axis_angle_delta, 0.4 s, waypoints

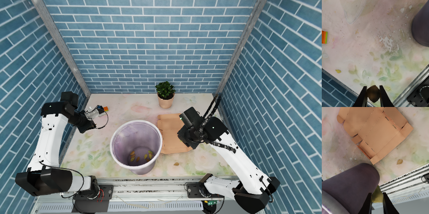R 186 -168 259, 30 22 -93, -60 -71 -37, 15. L 272 304 250, 30 -18 -94, -78 -61 -14, 17. Camera -125 -45 883, 64 -2 -77, -1 -100 2

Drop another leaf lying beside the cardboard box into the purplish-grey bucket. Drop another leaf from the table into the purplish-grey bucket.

right position: 0.2 10.4 7.3; rotation: -0.13 -0.47 0.87 25.6; gripper: 0.0
left position: -5.4 -12.2 7.8; rotation: -0.88 -0.23 0.41 18.0; gripper: 0.0
